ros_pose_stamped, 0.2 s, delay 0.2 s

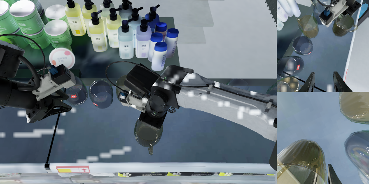R 256 -56 79, 10 9 -99, 91 -40 6, 19. L 242 178 211, 20 -62 -76, -94 -34 3, 33. Camera -6 -1 709, 49 -2 -87, -1 -100 2
right_pose: {position: {x: 0.2557, y: -0.0558, z: 0.0794}, orientation: {x: -0.835, y: -0.546, z: -0.068, w: 0.010}}
right_gripper: {position: 0.0191}
left_pose: {position: {x: 0.2422, y: 0.1777, z: 0.2112}, orientation: {x: 0.769, y: -0.535, z: 0.279, w: 0.211}}
left_gripper: {position: 0.0333}

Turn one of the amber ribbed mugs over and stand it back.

right_pose: {position: {x: 0.2578, y: -0.0618, z: 0.0892}, orientation: {x: -0.840, y: -0.539, z: -0.063, w: 0.000}}
right_gripper: {position: 0.0000}
left_pose: {position: {x: 0.2990, y: 0.1491, z: 0.1856}, orientation: {x: 0.815, y: -0.541, z: 0.166, w: 0.121}}
left_gripper: {position: 0.0922}
